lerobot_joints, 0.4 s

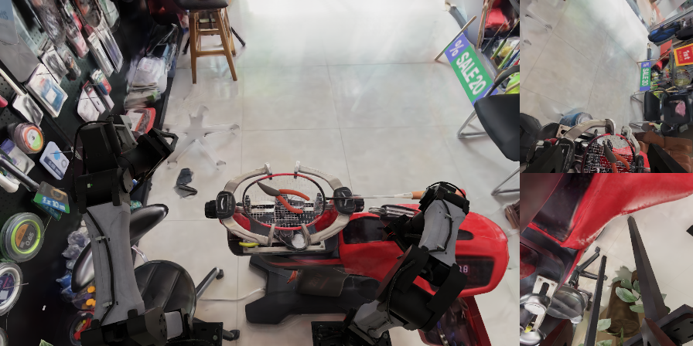R joints -37 91 72 -76 -6 23, 213 -360 1054, -2 16 -99, -86 -50 -7, 57. L joints 14 80 98 -54 31 -35, 375 239 1322, 80 -33 -51, 18 -68 71, 69. Camera -90 4 1902, 55 1 -83, -1 -100 -2
{"right_j1.pos": -36.9, "right_j2.pos": 90.9, "right_j3.pos": 71.6, "right_j4.pos": -76.5, "right_j5.pos": -6.2, "right_j6.pos": 22.6, "right_grip.pos": 62, "left_j1.pos": 14.2, "left_j2.pos": 79.5, "left_j3.pos": 98.3, "left_j4.pos": -54.4, "left_j5.pos": 31.4, "left_j6.pos": -35.3, "left_grip.pos": 75}

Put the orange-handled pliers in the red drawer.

{"right_j1.pos": -26.5, "right_j2.pos": 85.2, "right_j3.pos": 76.5, "right_j4.pos": -80.2, "right_j5.pos": -9.4, "right_j6.pos": 12.5, "right_grip.pos": 62, "left_j1.pos": 14.2, "left_j2.pos": 79.5, "left_j3.pos": 98.3, "left_j4.pos": -54.4, "left_j5.pos": 31.4, "left_j6.pos": -35.3, "left_grip.pos": 75}
